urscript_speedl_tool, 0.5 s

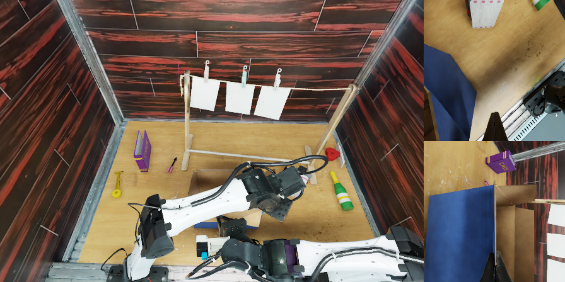R 25 678 240, -46 43 78, -2 -88 47, 3. L 202 679 277, 40 90 19, 75 -20 -63, 0. Camera 893, 0 78 63, 100 0 0

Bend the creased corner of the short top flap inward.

speedl(in_tool([0.000, 0.000, 0.000, 0.00, 0.00, 0.00]), a=5) # right
rq_move(255) # right
speedl(in_tool([-0.018, -0.077, -0.056, 0.01, 0.01, 0.00]), a=5) # left
rq_move(254) # left
